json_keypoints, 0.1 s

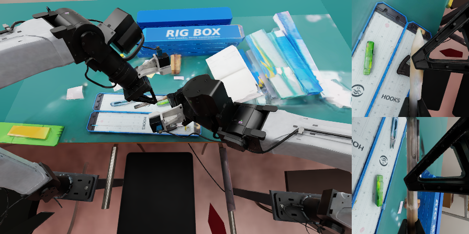R 282 47 155, 57 64 -52, 49 24 84, 10. L 271 102 155, -12 -50 -86, -84 -41 35, 10. Camera 55 1 551, 38 6 -92, 8 -100 -3
{"right": {"points": [214.0, -29.4, 216.8, 274.5, 43.8, 142.1, 289.2, 51.1, 167.2]}, "left": {"points": [284.6, 161.9, 257.9, 257.9, 95.9, 160.1, 283.4, 108.2, 149.6]}}

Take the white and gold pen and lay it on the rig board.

{"right": {"points": [214.0, -29.5, 216.9, 277.1, 45.0, 146.3, 286.9, 49.9, 163.1]}, "left": {"points": [284.3, 161.6, 257.3, 260.4, 95.9, 159.3, 277.1, 103.9, 151.9]}}
